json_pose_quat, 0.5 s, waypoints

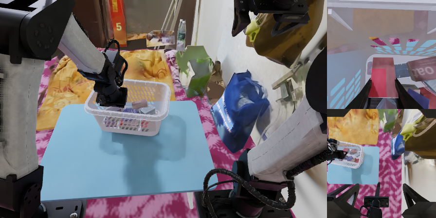R 269 -271 410, 45 1 -89, 0 -100 0, 94. L 428 95 58, 43 -6 -90, -14 -99 -1, 42. Camera -166 -11 576, 73 -10 -67, -9 -99 5
{"right": {"position": [0.269, -0.271, 0.410], "rotation": [0.002, -0.973, -0.002, -0.231], "gripper": 0.094}, "left": {"position": [0.428, 0.095, 0.058], "rotation": [0.013, 0.973, -0.070, 0.219], "gripper": 0.042}}

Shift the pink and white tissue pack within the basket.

{"left": {"position": [0.433, 0.093, 0.057], "rotation": [0.012, 0.970, -0.059, 0.235], "gripper": 0.040}}
